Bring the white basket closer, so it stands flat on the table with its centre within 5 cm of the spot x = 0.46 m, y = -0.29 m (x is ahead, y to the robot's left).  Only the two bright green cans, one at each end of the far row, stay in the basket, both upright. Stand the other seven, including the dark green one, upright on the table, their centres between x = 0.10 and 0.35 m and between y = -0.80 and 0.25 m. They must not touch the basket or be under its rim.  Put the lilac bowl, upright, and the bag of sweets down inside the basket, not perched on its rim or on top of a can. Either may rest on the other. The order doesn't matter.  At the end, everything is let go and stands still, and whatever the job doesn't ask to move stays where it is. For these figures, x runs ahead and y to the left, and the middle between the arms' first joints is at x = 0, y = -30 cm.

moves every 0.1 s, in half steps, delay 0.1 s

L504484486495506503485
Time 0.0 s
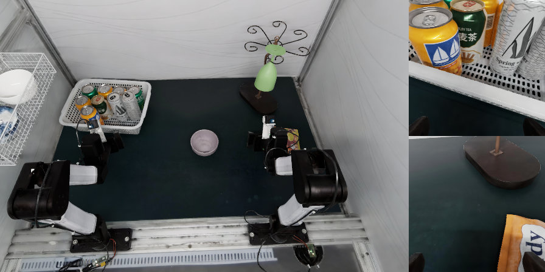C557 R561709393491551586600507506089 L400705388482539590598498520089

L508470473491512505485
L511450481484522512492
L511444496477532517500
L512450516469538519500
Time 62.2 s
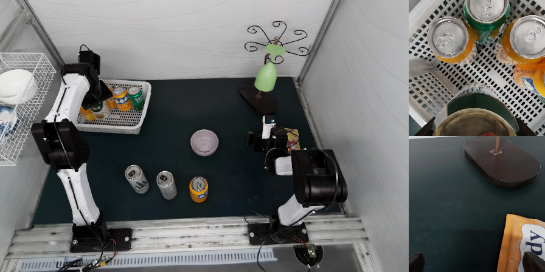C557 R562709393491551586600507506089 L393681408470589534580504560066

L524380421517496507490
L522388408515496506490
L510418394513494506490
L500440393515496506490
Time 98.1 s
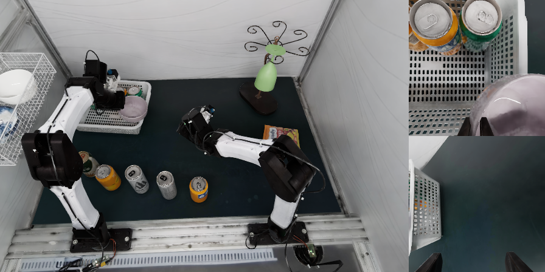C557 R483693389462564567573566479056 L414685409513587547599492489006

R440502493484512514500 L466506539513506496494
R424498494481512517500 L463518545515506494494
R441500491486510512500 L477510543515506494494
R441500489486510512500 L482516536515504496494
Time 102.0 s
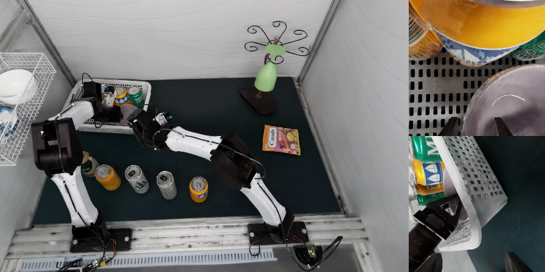C557 R436695389445561557540579453056 L404714416515585550599490487033

R463532541508498503500 L501410504
R472522538506498501500 L501392506
R484510528 L500366512510500500500
R491506517 L501360506510500500500
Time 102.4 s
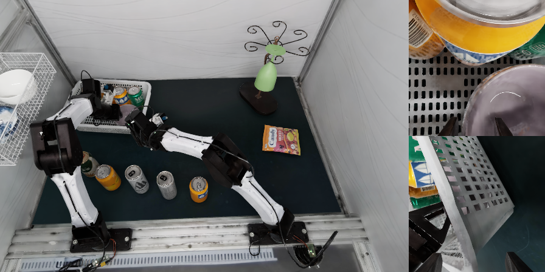C557 R431700394444559558538581455056 L404709417515586548599490487033

R499508508 L504362501508500499500
R499510506 L505372495508500499500
R499512506 L505384493508500499500
R499512506 L506394489508500499500
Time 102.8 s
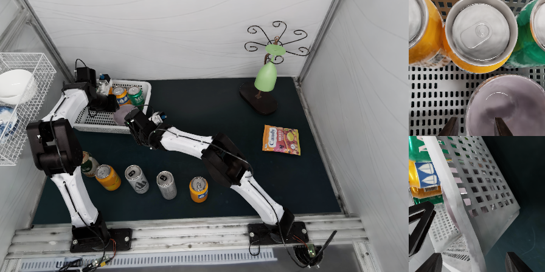C557 R431700394444558558538581455056 L404699418515586549599490487033

R499512506 L505400491510500500500
R499512506 L505404493510500500500
R499512506 L505406495512500500500
R499510506 L505406497512500500500
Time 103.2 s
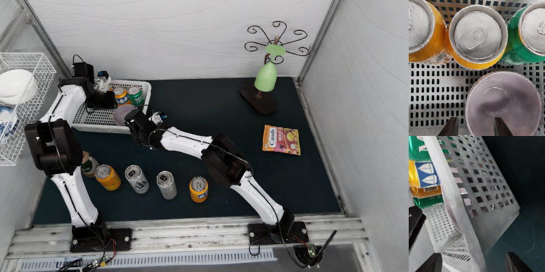C557 R431700394444558558538581456056 L404694417515587547599489487033

R501510506 L505410497512500500500
R501506504 L505410497512500500500
R501502504 L505418497512500500500
L505428497512500500500
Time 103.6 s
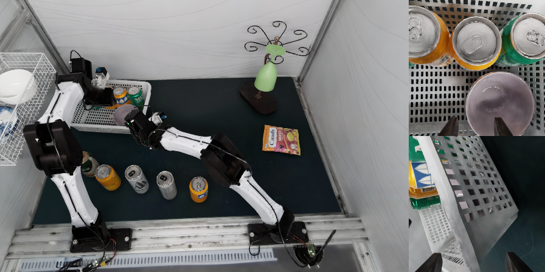C557 R430701395444559558539581456056 L404689417515587548599489487033

L505436497512500500500
L505436497512500500500
L505436497512500500500
L505436497512500500500
L504436499512500500500
L504436499512500500500
L504434499514500500500
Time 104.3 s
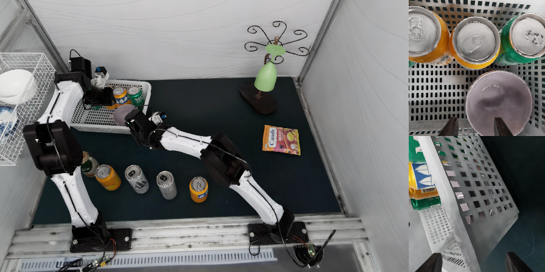C557 R430701395444559558539581456056 L404690417515587547599489487033

L504434501514500500500
L504434501514500500500
L504434501514500500500
L504434501514500500500
L504434501514500500500
L504436501514500500500
L504448501510500500500
L504470499
